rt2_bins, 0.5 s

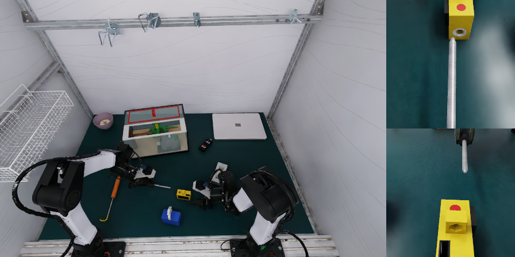R 202 -59 42, 13 93 -34, 99 -14 0, 63. L 255 126 55, -16 -75 -64, -98 21 0, 16. Camera -129 -75 856, 67 0 -74, -2 -100 -2

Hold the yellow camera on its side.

0 130 137 124 127 128 128 82 128 128 128 128 128 128 255
